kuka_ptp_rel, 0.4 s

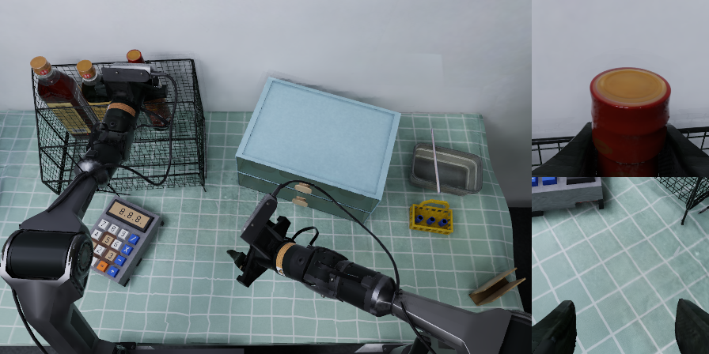R joints 56 82 -49 -11 13 10, 216 37 179, 39 60 -69, 84 -55 0, 52. L joints -3 109 -75 7 -21 -10, 577 263 261, 98 -6 -18, -6 -100 1, 30. Camera -1 1 937, 43 -1 -90, 0 -100 1

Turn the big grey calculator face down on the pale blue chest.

R: GRIP(54.1)
L: PTP_REL {A1 -0.05, A2 1.01, A3 1.56, A4 -0.82, A5 -2.57, A6 0.81}
L: GRIP(0.0)
